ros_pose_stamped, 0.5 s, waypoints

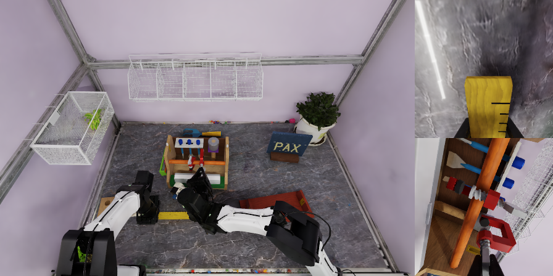R 364 97 153, 99 -4 -14, 15 35 93, 5. L 235 284 28, 8 -7 -99, 100 0 8, 27. Camera -60 60 872, 64 1 -77, 0 -100 -2
right_pose: {position: {x: 0.3643, y: 0.0969, z: 0.1528}, orientation: {x: 0.443, y: 0.612, z: 0.362, w: 0.546}}
right_gripper: {position: 0.0055}
left_pose: {position: {x: 0.2352, y: 0.2843, z: 0.0277}, orientation: {x: 0.707, y: 0.705, z: 0.002, w: 0.053}}
left_gripper: {position: 0.0274}

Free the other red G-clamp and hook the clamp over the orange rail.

right_pose: {position: {x: 0.3652, y: 0.0986, z: 0.1505}, orientation: {x: 0.445, y: 0.612, z: 0.362, w: 0.545}}
right_gripper: {position: 0.0000}
left_pose: {position: {x: 0.2187, y: 0.2883, z: 0.0154}, orientation: {x: 0.707, y: 0.707, z: -0.019, w: 0.020}}
left_gripper: {position: 0.0137}
